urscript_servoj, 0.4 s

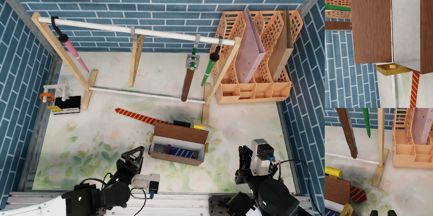R joints 42 26 54 -57 30 16, 174 -260 311, 90 13 -41, 14 -99 -1, 10. L joints -76 52 35 -14 -41 62, 172 58 218, 80 -47 -37, -37 11 -92, 61. Camera 53 -17 922, 38 0 -92, 1 -100 0
servoj([0.7393, 0.4528, 0.9456, -1.0003, 0.5200, 0.2840]) # right
rq_move(228) # right
servoj([-1.3292, 0.9043, 0.6145, -0.2484, -0.7228, 1.0890]) # left
rq_move(86) # left

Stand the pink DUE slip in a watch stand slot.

rq_move(230) # right
servoj([-0.7400, 0.7083, 0.4648, -0.2232, 0.3195, 0.9205]) # left
rq_move(83) # left
